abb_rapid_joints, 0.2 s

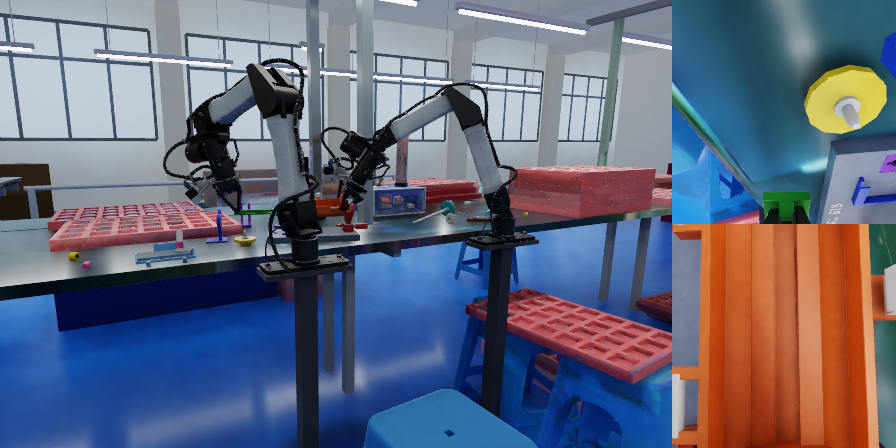R joints 48 111 82 -28 -1 -29, 324 58 106, 35 42 -83, 93 -28 25, 68. L joints 28 100 79 -77 14 -44, 271 405 120, 0 -28 -96, 95 -29 8, 5. Camera -882 649 288, 89 -42 -18, -43 -90 0
T_ROB_R: MoveAbsJ [48.3,110.9,81.9,-27.8,-1.3,-28.8], vmax, fine, tool0;
T_ROB_R: g_MoveTo 67.9;
T_ROB_L: MoveAbsJ [27.5,99.8,78.8,-76.6,14.4,-43.7], vmax, fine, tool0;
T_ROB_L: g_MoveTo 5.2;

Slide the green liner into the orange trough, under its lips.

T_ROB_R: g_MoveTo 27.8;
T_ROB_L: MoveAbsJ [23.5,101.9,85.0,-73.1,18.0,-49.9], vmax, fine, tool0;
T_ROB_L: g_MoveTo 0.0;
